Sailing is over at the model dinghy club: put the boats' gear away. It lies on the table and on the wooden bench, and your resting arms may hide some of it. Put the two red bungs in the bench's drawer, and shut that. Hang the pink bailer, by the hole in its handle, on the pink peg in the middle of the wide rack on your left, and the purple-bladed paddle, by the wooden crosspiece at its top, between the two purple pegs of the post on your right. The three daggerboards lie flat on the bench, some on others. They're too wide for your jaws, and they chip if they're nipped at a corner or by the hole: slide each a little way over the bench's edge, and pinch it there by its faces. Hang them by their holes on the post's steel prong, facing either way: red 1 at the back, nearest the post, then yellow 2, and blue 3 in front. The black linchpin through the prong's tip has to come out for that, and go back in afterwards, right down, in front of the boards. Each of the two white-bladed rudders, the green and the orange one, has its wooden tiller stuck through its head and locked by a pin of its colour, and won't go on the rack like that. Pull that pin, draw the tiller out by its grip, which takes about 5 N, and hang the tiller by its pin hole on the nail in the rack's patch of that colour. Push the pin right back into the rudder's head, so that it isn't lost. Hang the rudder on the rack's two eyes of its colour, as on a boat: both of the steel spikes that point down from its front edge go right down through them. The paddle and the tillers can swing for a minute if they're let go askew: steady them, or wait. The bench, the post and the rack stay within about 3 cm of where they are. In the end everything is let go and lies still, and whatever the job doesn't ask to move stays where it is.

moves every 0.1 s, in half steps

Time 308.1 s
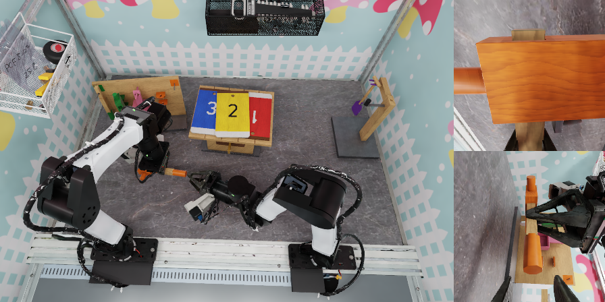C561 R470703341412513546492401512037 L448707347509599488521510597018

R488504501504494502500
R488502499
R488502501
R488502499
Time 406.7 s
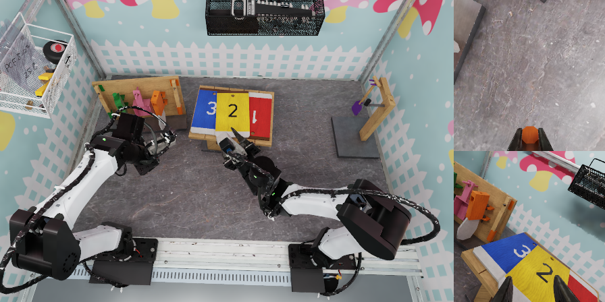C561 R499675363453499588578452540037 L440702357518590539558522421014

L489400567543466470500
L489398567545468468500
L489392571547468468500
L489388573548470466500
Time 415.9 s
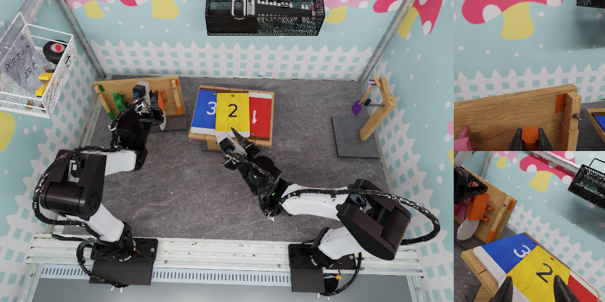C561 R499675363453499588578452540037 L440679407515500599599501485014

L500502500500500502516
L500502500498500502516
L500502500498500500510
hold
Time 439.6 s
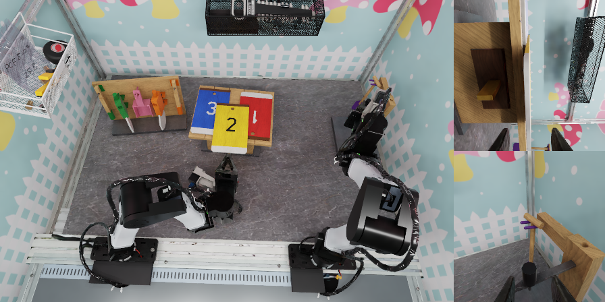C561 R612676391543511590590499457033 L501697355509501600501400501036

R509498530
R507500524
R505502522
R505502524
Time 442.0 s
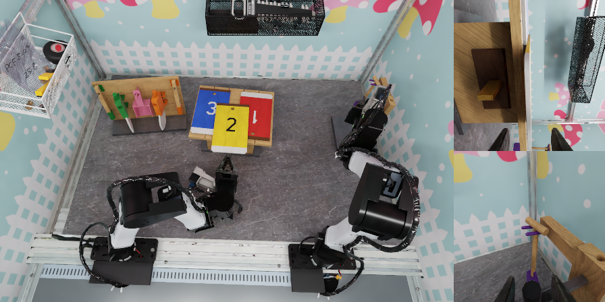C561 R614677396542510590591500458034 L501697355509501600501400501036

hold
hold
R500500500500500500467
R502500500500500500467
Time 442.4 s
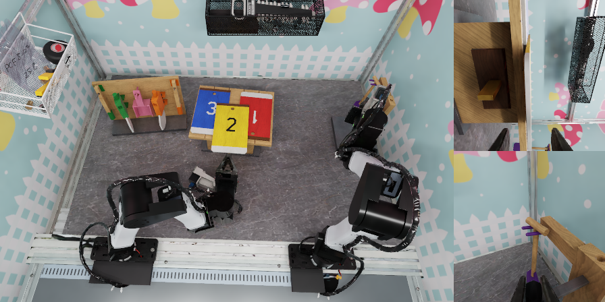C561 R614677396541510590591500458014 L501697355509501600501400501036

R500500500500500500487
R502500500500500500488
R502500500500500500488
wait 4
R502496498500500500509
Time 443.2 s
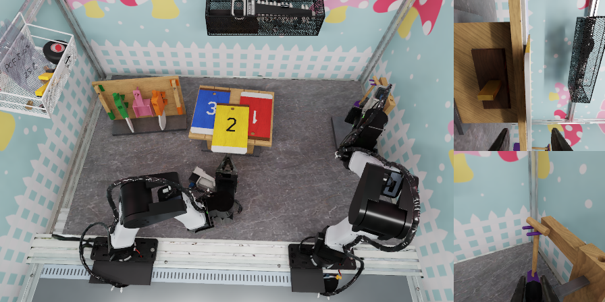C561 R614677396541510591591500459014 L501697355509501600501400501036

R502492498
R502484498
R500478498
R500466498
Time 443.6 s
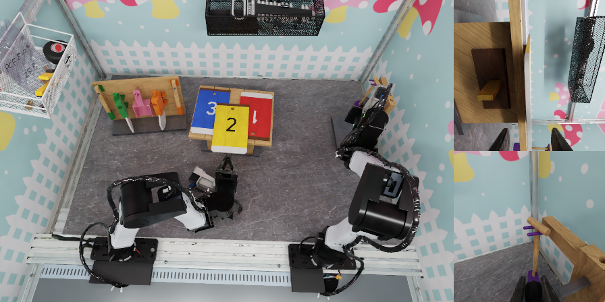C561 R614677397540511591591500460015 L501697355509501600501400501036

R502456498
R500442498
R500428496506502498500
R510410494508502498500
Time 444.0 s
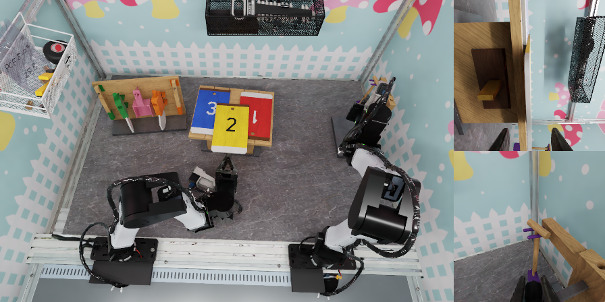C561 R614674397540514590591500459015 L501697355509501600501400501036

R518402491510500498500
R541398482506500498500
R557416473
R561450479492500502500
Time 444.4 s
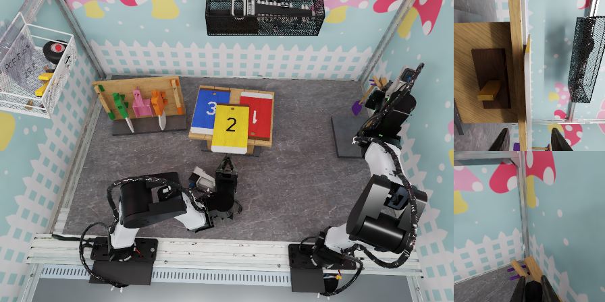C561 R624656395544506590590501456015 L501697355509501600501400501036

R551478488490498502500
R528504497490494502500
R512534505488494503500
R506548510488494503500
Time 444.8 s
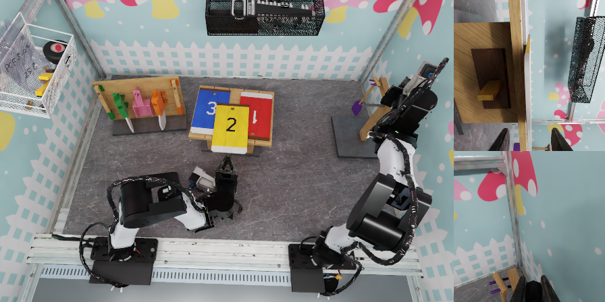C561 R630653394544507590590501456015 L501697355509501600501400501036

R503548512490496502500
R502538508492498500500
R500530502
R498528500
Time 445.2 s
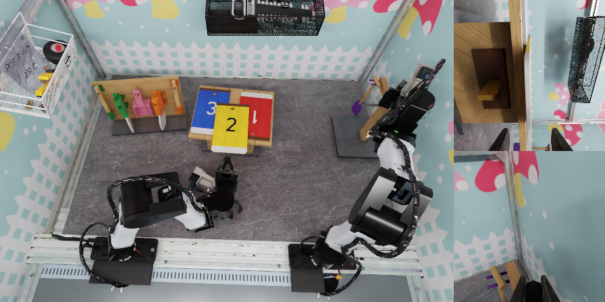C561 R631657396543510590590501457015 L501697355509501600501400501036

R496530498
R496536498
R496538496
R496536496
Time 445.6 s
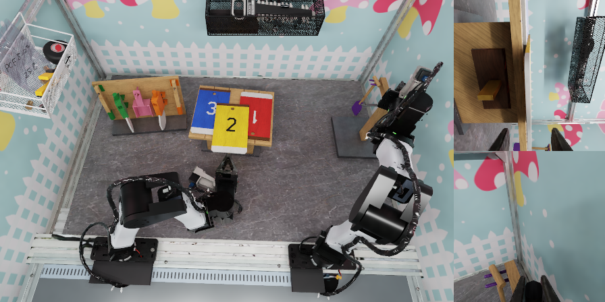C561 R631659396543510590590501457015 L501697355509501600501400501036

R496528496
R496526496
R496522496
R496522496
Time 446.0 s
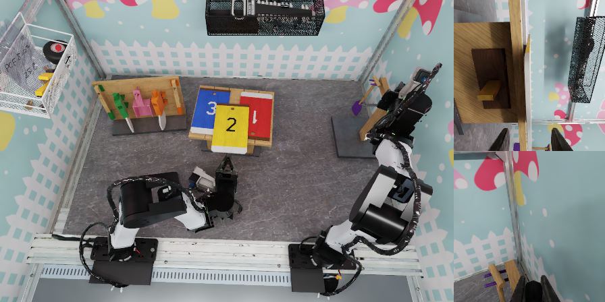C561 R631660396543509590590501457015 L501697355509501600501400501036

R496524496
R496524496
R496524496
R496524496
R496524496
R496522496
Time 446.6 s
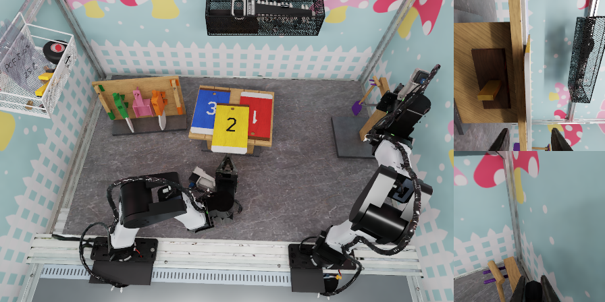C561 R631662396543510590590500457015 L501697355509501600501400501036

R496514498
R498506500
hold
hold
R496502500
R496502502
R496502502
R496500502
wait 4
R498502500502500500500
R498504500504500498500
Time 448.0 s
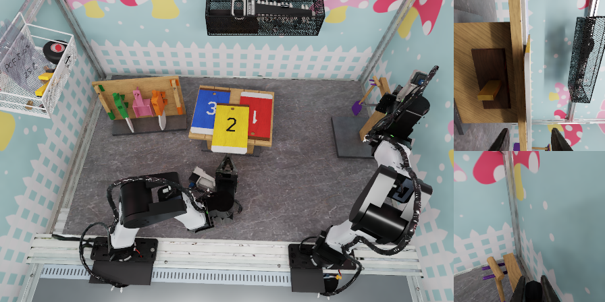C561 R631663395543511590590500457015 L501697355509501600501400501036

R498506500506500496500
R498508500508500496500
R498504500508500496500
R498498500508500496500
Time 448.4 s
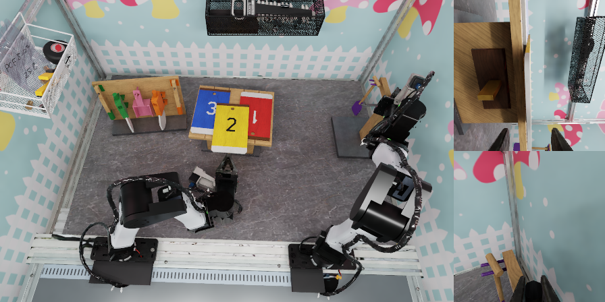C561 R631665395543508590590499457015 L501697355509501600501400501036

R498492502508500496500
R498492502
R498494502
hold
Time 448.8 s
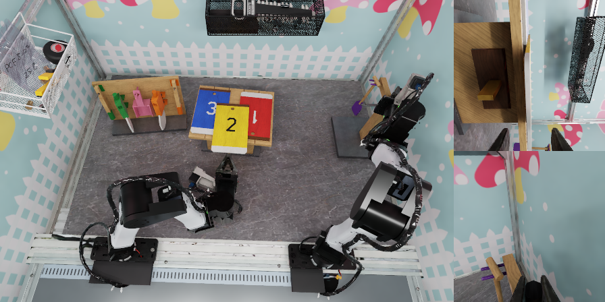C561 R631664396543505590590499457015 L501697355509501600501400501036

hold
hold
hold
R496504500
R496504500
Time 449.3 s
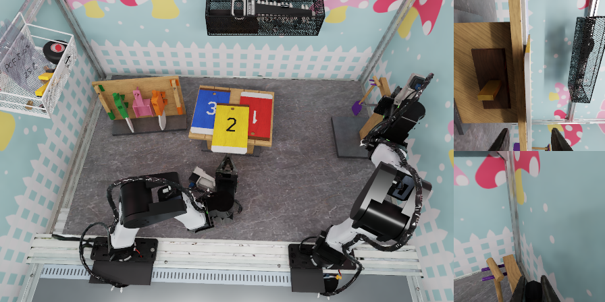C561 R631664395543505590590499457015 L501697355509501600501400501036

R498504500
R498502502
hold
hold
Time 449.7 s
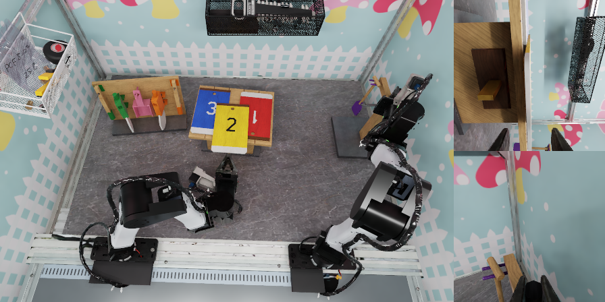C561 R631664396543505590590499457015 L501697355509501600501400501036

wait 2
R500504500
R500504500
R500508500
R502508498
R502510498
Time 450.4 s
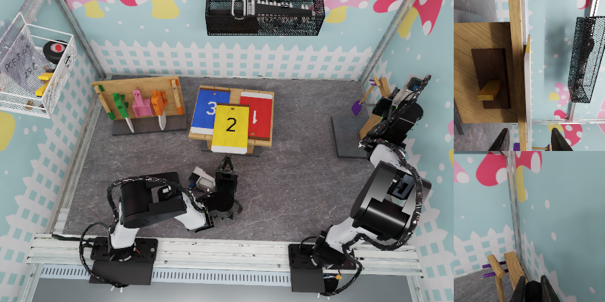C561 R630666396543505590590499457015 L501697355509501600501400501036

R502510500
R502510500
R502510500
R502512500
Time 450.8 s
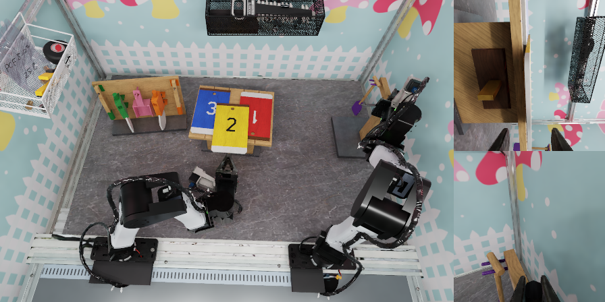C561 R630667396543504590590499457015 L501697355509501600501400501036

R502516500
R502522500
R502526500
R502526500
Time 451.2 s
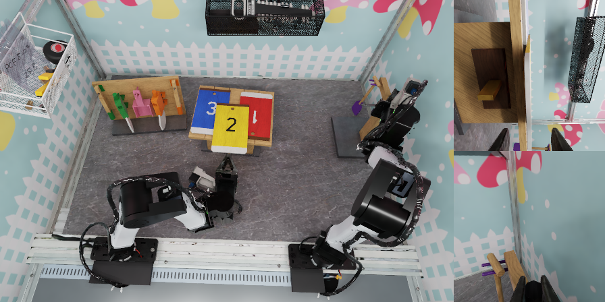C561 R630667395543502590590499457015 L501697355509501600501400501037

R502528502494500504500
R502528502492500504500
R502528502492500504500
R502528502492500504500
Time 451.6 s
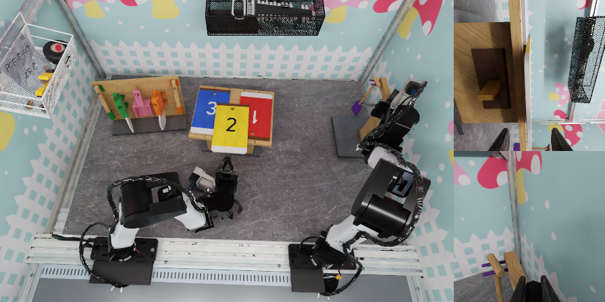C561 R630667395543501590590499457015 L501697355509501600501400501037

R504528502492500504500
R502528502490500504500
R502528502490500504500
R502528502490500504500
R502528502490500506500
R502528502490500506500
R504528502490500506500
R504528502490500506500
R502528502490500506500
R504528502490500506500
R504528502490500506500
R504528502490500506500
R504528502490500506500
R504528502490500506500
R504528502490500504500
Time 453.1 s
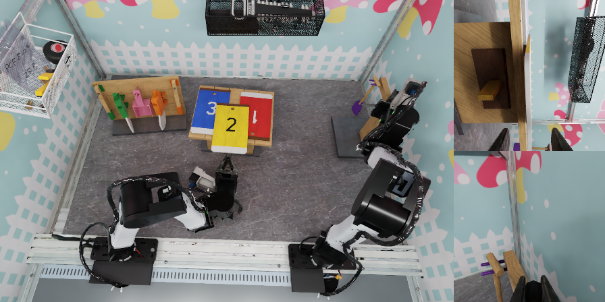C561 R631667395543501590590498457015 L501697355509501600501400501037

R504524502492500504500
R502524502492500504500
R502524502492500504500
R502524502492500504500
R502524500492500504500
R502524500492500504500
R500524500492500504500
R500524500492500504500
R500526498492500504500
R500524498492500504500
R500526498492500504500
R500524498492500504500
R500524498492500504500
R500524498492500504500
R500524498492500504500
R500524498492500504500
R500524498492500504500
R500524498492500504500
R500522498492500504500
R500522498492500504500
R498522498492500504500
R498522498492500504500
R500524496492500504500
R500524498492500504500
R500524498492500504500
R498524498492500504500
R500524498492500504500
R500524498492500504500
R498520498494500504500
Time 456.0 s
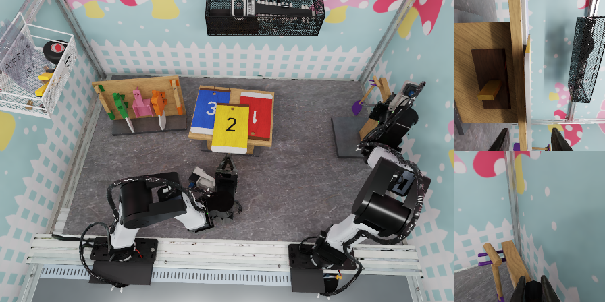C561 R631671395543506590590499457015 L501697355509501600501400501037

R498496496
R498496496
R498496496
R498496496
R498496496
R498496496
R498496496
R498496496
R498496496
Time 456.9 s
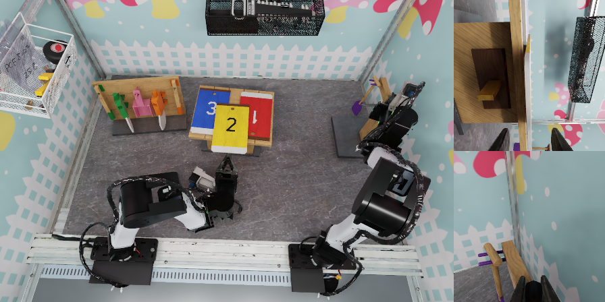C561 R631671395543506590590499457015 L501697355509501600501400501037

R498496496
R498496498
R498498498
R498498498500500500516
R498496498500500500516
R500494498502500500510
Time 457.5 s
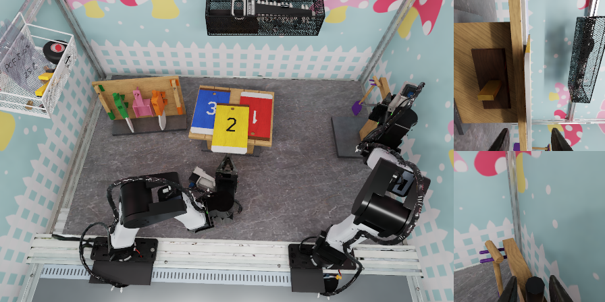C561 R630671395542506590591499458030 L501697355509501600501400501037

R500492500
R502492500
R502492500
R500492494
R497492488
R491492478
R489490474
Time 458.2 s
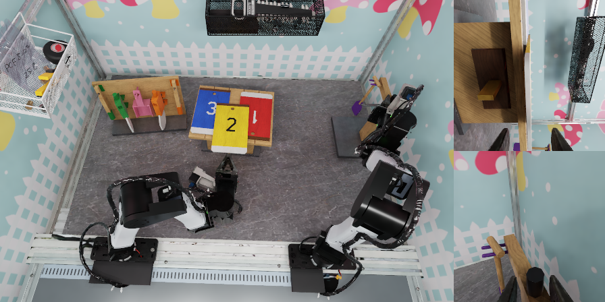C561 R629672393542507590591499458030 L501697355509501600501400501037

R489488474
R493484478
R495482482
R497478484
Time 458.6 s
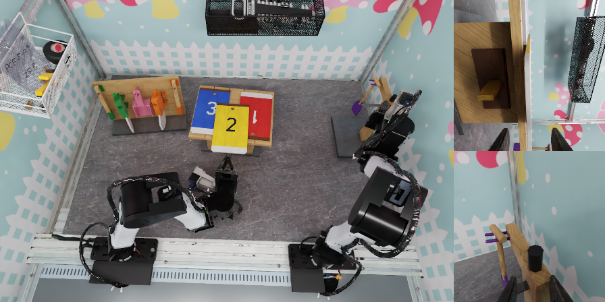C561 R627675389542510590591500458030 L501697355509501600501400501037

R497470484508502496500
R499462488510502496500
R499458488510502494500
R502460490510502494500
